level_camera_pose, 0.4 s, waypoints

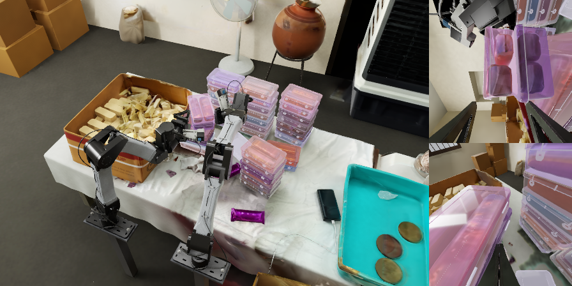R -2 997 1143, -58 45 68, 80 17 57, 3. L -119 974 1075, 40 2 91, -2 100 -1, 79. Camera 1200, 0 72 69, 100 0 0
R500749536442545568580517557003 L470744519540502591498600499079

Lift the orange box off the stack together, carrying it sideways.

R494743533443543570581514557002 L470744519540502591499600499078
